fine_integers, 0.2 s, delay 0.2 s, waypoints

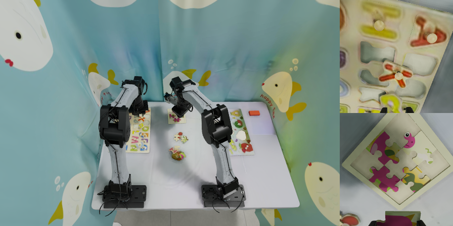R 403 -46 72, 4 2 -100, 75 -66 2, 37. L 402 183 67, -2 0 -100, 16 -99 0, 19. Camera -115 18 930, 52 0 -85, -1 -100 0
40317,-4564,7156,28604,12940,628,3670,40186,18253,6673,-31304,-2562,345,1889

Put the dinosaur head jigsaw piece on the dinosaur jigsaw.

40882,-4528,2647,28606,13048,-156,3062,40284,18241,6763,-31288,-2675,277,1761
